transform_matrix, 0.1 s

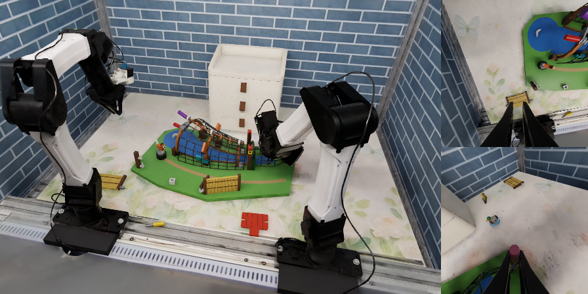R 359 -238 79, 74 -43 -52, -59 -79 -18, 12. L 272 326 209, 24 -7 -97, -27 -96 1, 16. Camera -467 -153 704, 77 15 -62, 20 -98 0
right matrix: 0.329 -0.587 0.740 0.359 -0.441 -0.788 -0.429 -0.238 0.835 -0.185 -0.518 0.079; gripper: 0.012
left matrix: 0.932 -0.266 0.245 0.272 -0.255 -0.964 -0.074 0.326 0.256 0.006 -0.967 0.209; gripper: 0.016

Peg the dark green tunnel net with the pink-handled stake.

right matrix: 0.268 -0.593 0.759 0.362 -0.464 -0.770 -0.438 -0.237 0.844 -0.235 -0.482 0.087; gripper: 0.000
left matrix: 0.932 -0.266 0.244 0.272 -0.256 -0.964 -0.075 0.325 0.255 0.007 -0.967 0.209; gripper: 0.015
